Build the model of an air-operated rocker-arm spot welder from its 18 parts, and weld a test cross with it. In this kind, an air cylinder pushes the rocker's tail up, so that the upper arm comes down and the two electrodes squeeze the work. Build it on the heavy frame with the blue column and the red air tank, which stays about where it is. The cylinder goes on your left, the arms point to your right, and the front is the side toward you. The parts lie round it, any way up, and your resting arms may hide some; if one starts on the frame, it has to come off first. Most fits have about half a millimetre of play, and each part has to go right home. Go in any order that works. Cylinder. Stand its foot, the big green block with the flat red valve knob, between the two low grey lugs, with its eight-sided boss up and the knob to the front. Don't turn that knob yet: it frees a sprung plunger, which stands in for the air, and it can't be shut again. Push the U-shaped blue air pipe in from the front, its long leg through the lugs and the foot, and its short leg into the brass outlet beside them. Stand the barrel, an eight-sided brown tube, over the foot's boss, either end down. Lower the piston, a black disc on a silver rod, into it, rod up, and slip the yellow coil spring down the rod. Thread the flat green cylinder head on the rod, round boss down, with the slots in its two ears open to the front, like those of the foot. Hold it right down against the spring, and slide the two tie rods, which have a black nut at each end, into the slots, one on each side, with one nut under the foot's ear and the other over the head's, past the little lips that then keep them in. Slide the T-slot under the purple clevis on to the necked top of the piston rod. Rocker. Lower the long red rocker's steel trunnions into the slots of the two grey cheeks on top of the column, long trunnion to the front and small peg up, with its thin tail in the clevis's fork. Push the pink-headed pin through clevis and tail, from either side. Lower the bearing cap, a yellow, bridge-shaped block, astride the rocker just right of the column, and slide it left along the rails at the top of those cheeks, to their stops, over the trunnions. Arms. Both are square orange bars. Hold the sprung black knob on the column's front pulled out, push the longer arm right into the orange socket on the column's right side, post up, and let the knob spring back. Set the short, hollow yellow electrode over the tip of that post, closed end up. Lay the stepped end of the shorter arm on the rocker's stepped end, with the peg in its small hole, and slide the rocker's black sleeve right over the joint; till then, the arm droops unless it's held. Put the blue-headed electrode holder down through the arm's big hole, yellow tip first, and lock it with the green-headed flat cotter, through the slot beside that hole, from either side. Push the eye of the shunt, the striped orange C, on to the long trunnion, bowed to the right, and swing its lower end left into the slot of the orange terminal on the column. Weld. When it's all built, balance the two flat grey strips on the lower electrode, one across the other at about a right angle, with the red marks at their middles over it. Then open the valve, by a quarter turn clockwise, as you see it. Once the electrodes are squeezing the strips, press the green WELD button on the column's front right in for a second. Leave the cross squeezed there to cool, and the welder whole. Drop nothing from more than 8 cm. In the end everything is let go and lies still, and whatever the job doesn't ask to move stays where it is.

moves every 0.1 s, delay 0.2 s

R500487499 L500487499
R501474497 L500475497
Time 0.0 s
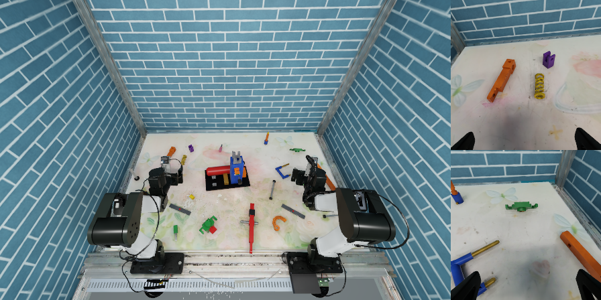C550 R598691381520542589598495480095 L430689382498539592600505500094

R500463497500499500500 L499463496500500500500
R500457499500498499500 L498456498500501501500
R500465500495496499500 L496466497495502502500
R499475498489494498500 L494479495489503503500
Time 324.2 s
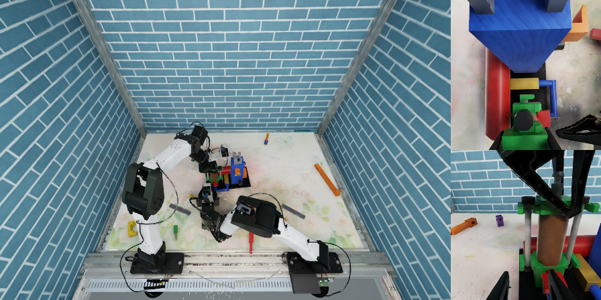C550 R477693362493499600600502507037 L487680375550586508514501401036

L500497500
L500498500
L500498500
L500498500
L500498500
L500498500
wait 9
L500498500501500500524
L500498500501500500524
L500498500501500500522
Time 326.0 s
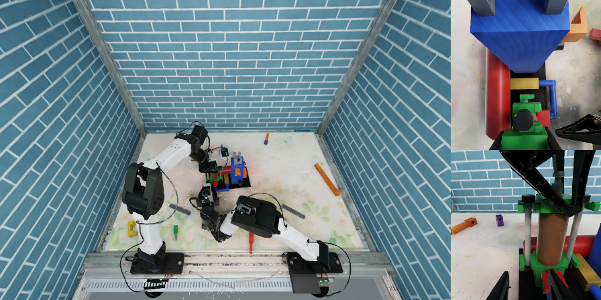C550 R477693362493499600600502507037 L487680375550586508514501401036

L501498501
L501498501
L501498502
L500497501
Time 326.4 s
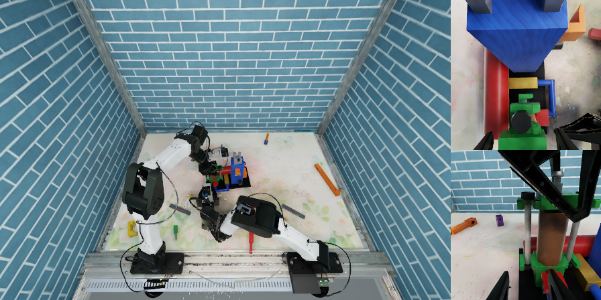C550 R477693362493499600600502507037 L487680374550586507514500401058

L498496501501500500500
L497494501
L496493501
L493485500
L490477500
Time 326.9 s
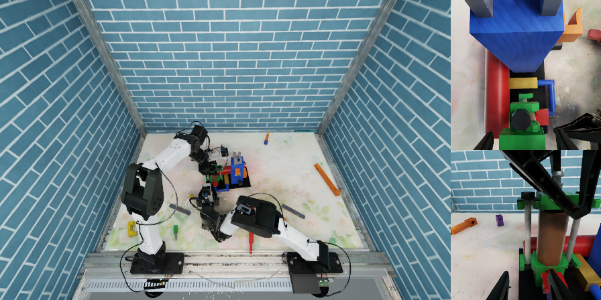C550 R477693362493499600600502507037 L487679374550586507513500401058

L488471501
L486470500
L489480499
L493490497
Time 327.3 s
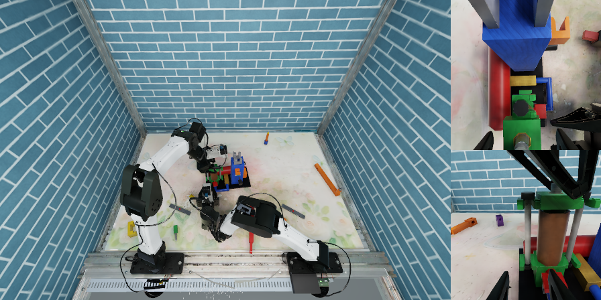C550 R477693362493499600600502507037 L485673374550586508513501401058

L496497498
L497498500
L498497502
L498497502
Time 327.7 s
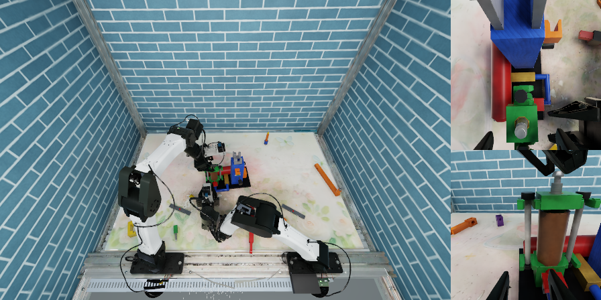C550 R477693362493499600600502507037 L483670373549587507513501401058

L499498502
hold
hold
hold
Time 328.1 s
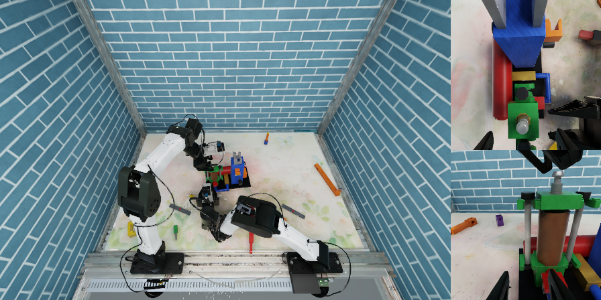C550 R477693362493499600600502507037 L482670374549587508513501401058

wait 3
R506500502498503501500 L497495504498498495490
R512500505496505503500 L493489507496496490490
R518494506496507505500 L484485516498493488493
R522484507496508508500 L478485522499491487500
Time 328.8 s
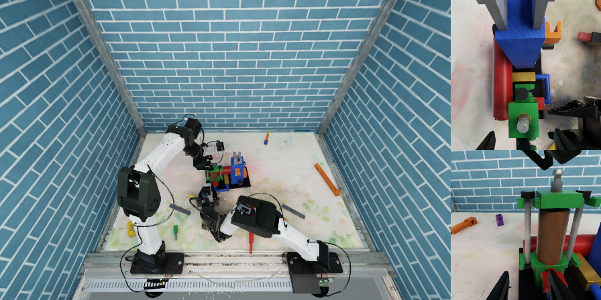C550 R477694362493500600600501507037 L482668374552585508514501401052

R522475507497508511500 L478487524500491488500
R526471507498509512500 L481497529500492491500
R530473506498510511500 L485508534501493494500
R531476505497510510500 L487518537500494496500
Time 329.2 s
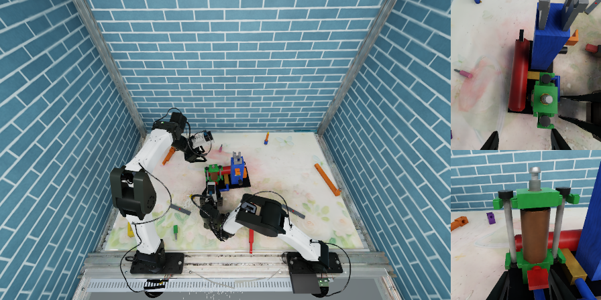C550 R483692363498504600600506502037 L473661381560578516525501403049

R534472504497509509500 L485523538500494497500
R536468503497508509500 L483523540501494497500
R534469502498507507500 L484520536501494497500
R523465498498503503500 L484520535501495497500
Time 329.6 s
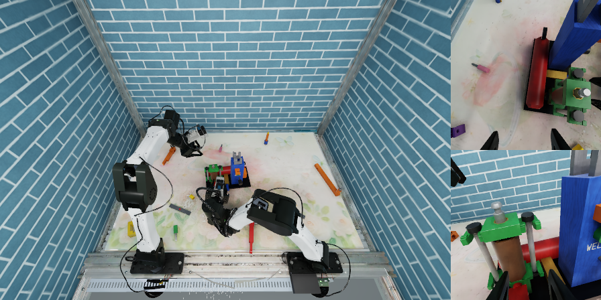C550 R491685364505507600599515494037 L467665392562576521531500405048

R514462495498498499500 L483521534501495497500
R508461492498495496500 L483522533501495497500
R507457491498493495500 L481525531501494497500
R506458490498492494500 L480526531501494497500
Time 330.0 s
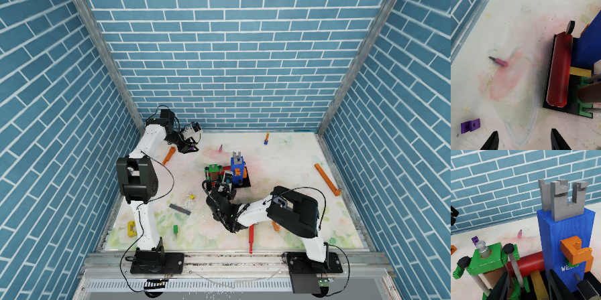C550 R498673363507509599598520491037 L461670402562574526537501407048

R506462489497491493500 L480524530501494497500
R510465493497491491500 L478525531501494497500
R513469498496490490500 L476527530501494497500
R514475501496491489500 L478527527501495497500
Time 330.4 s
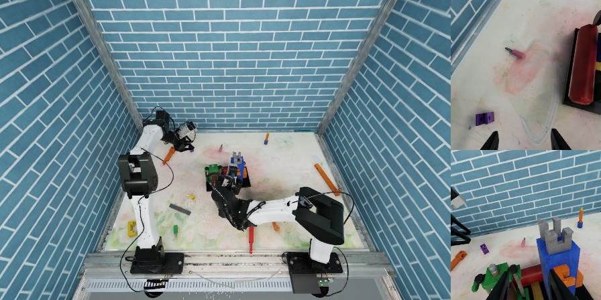C550 R501659361501510600598520497037 L453676411561573530543502410048

R516486510495493487500 L477529526501494497500
R518495520494494485500 L475529525501494497500
R517502523493495484500 L476527524501494497500
R521502525492494484500 L481532522499495498500
